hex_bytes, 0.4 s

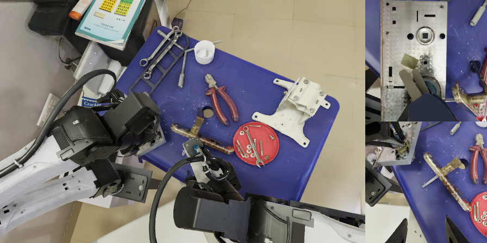R -14 518 47, -35 77 53, 87 6 49, 46. L -155 560 151, 12 94 31, 87 -25 42, 27. Camera 664, -10 95 30, 99 10 0

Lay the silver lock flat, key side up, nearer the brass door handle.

7F578C84281B8047C87FA7C27CD8898018017E6FFF
